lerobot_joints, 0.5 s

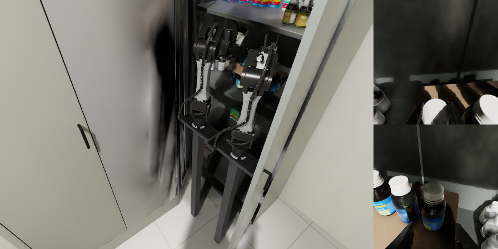R joints 28 84 47 22 11 1, 419 56 202, 93 26 -24, 28 -96 3, 50. L joints 26 94 58 24 30 7, 476 259 213, 98 -9 -19, -9 -100 0, 30. Camera -564 -450 696, 48 58 -66, 77 -64 0
{"right_j1.pos": 27.7, "right_j2.pos": 84.0, "right_j3.pos": 47.5, "right_j4.pos": 21.9, "right_j5.pos": 11.5, "right_j6.pos": 1.4, "right_grip.pos": 54, "left_j1.pos": 25.6, "left_j2.pos": 94.2, "left_j3.pos": 57.9, "left_j4.pos": 23.8, "left_j5.pos": 30.0, "left_j6.pos": 6.7, "left_grip.pos": 32}

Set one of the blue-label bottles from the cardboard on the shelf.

{"right_j1.pos": 28.1, "right_j2.pos": 84.6, "right_j3.pos": 49.1, "right_j4.pos": 23.9, "right_j5.pos": 12.6, "right_j6.pos": 2.1, "right_grip.pos": 53, "left_j1.pos": 25.6, "left_j2.pos": 92.3, "left_j3.pos": 61.0, "left_j4.pos": 18.9, "left_j5.pos": 29.2, "left_j6.pos": 5.9, "left_grip.pos": 0}
